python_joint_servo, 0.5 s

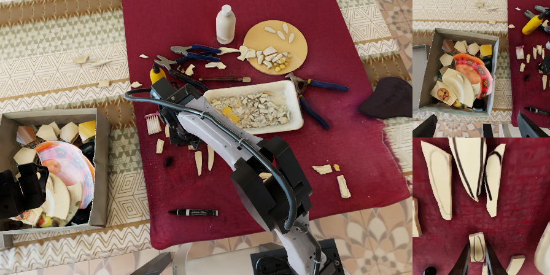R joints 30 132 104 -63 1 32, 381 -10 13, 1 -1 -100, -3 -100 1, 18. L joints 13 77 99 -84 6 12, 273 281 315, 50 3 -87, 2 -100 -2, 92. Camera 153 -22 743, 30 -4 -95, -17 -98 -1
right.servo_j([0.523, 2.297, 1.814, -1.094, 0.019, 0.555])
right.gripper.move(0.018)
left.servo_j([0.234, 1.336, 1.733, -1.465, 0.098, 0.206])
left.gripper.move(0.092)

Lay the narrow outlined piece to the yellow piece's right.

right.servo_j([0.476, 2.092, 1.907, -1.301, 0.020, 0.606])
right.gripper.move(0.005)
